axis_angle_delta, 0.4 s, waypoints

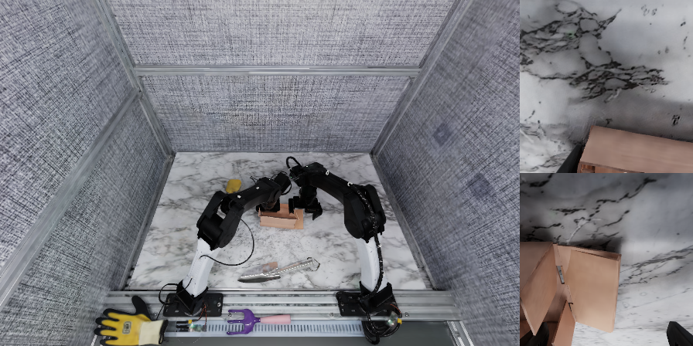R 324 -114 38, -23 3 -97, -9 -100 -1, 90. L 378 44 18, 27 8 -96, 3 -100 -7, 40. Camera -124 72 881, 64 0 -77, 0 -100 0

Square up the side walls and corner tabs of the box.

right position: 1.0 0.3 -1.4; rotation: -0.06 -0.99 -0.15 5.6; gripper: 9.0
left position: -0.4 -0.4 -1.3; rotation: -0.33 0.90 -0.30 3.4; gripper: 4.0
